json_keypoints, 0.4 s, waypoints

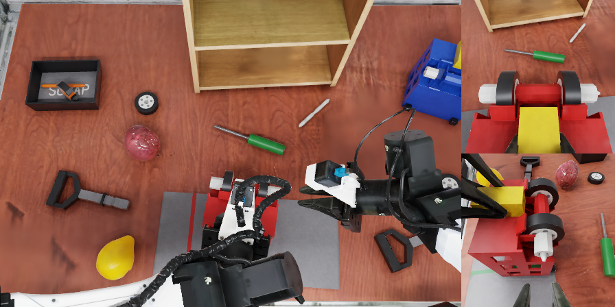R 228 -111 145, 16 84 -53, 98 -20 -2, 19. L 197 2 147, 79 -13 -60, -17 -99 0, 30. Camera 22 22 855, 37 0 -93, 0 -100 0
{"right": {"points": [209.3, -211.4, 207.5, 209.0, -107.2, 144.9, 247.3, -114.9, 144.1]}, "left": {"points": [103.0, 18.4, 219.2, 193.0, -22.3, 146.7, 201.4, 27.0, 146.7]}}

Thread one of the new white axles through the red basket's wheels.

{"right": {"points": [207.8, -218.8, 216.2, 206.3, -114.4, 153.7, 245.9, -122.1, 153.0]}, "left": {"points": [102.9, 18.5, 219.4, 195.5, -7.3, 146.7, 198.8, 12.4, 146.7]}}
